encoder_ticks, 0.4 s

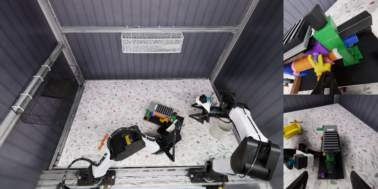R joints -17 78 60 -57 -61 -73, 291 -237 209, 37 80 -46, 91 -43 0, 75. L joints -70 124 64 25 -52 8, 291 -109 51, 91 -20 -35, -38 -73 -56, 9. Camera -123 62 872, 63 -1 -78, -2 -100 0
1850,2936,2725,1403,1351,1214,75,1250,3457,2776,2332,1454,2133,9

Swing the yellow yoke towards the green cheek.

1850,2936,2725,1403,1351,1214,75,1249,3456,2777,2320,1451,2129,22
